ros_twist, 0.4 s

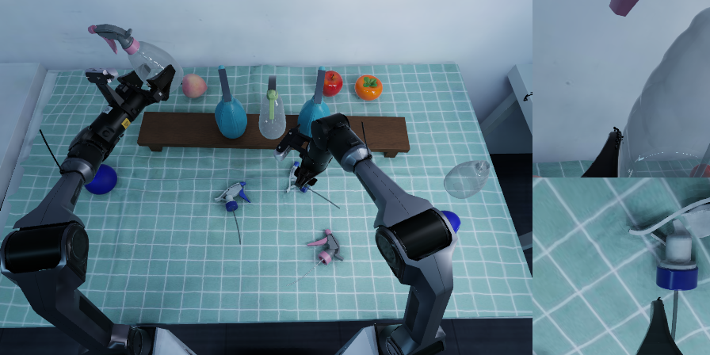R 389 -119 94, 4 7 -100, 82 -58 0, 46. L 560 233 290, 88 -48 2, -45 -80 40, 85. Camera 22 -18 857, 43 1 -90, -1 -100 -2

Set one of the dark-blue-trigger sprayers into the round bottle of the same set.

right_twist: {linear: {x: 0.000, y: 0.003, z: 0.001}, angular: {x: 0.01, y: 0.00, z: -0.01}}
right_gripper: {position: 0.045}
left_twist: {linear: {x: 0.007, y: -0.021, z: -0.111}, angular: {x: 0.30, y: 0.02, z: -0.17}}
left_gripper: {position: 0.045}
